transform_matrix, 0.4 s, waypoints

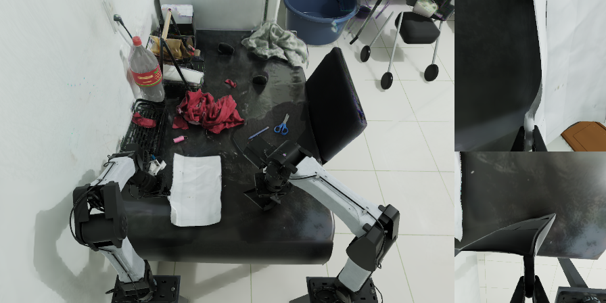R 256 -78 207, 13 0 -99, 8 -100 1, 9. L 311 277 61, 0 -46 -89, 0 -89 46, 9. Camera -88 39 976, 54 2 -84, 1 -100 -1
right matrix: 0.989 0.081 0.126 0.256 0.081 -0.997 0.003 -0.078 0.126 0.007 -0.992 0.207; gripper: 0.009
left matrix: 1.000 0.005 0.002 0.311 0.005 -0.890 -0.456 0.277 0.000 0.456 -0.890 0.061; gripper: 0.009

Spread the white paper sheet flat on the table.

right matrix: 0.989 0.082 0.126 0.256 0.082 -0.997 0.005 -0.078 0.126 0.005 -0.992 0.207; gripper: 0.000
left matrix: 1.000 -0.003 0.001 0.313 -0.003 -0.865 -0.502 0.273 0.002 0.502 -0.865 0.049; gripper: 0.000
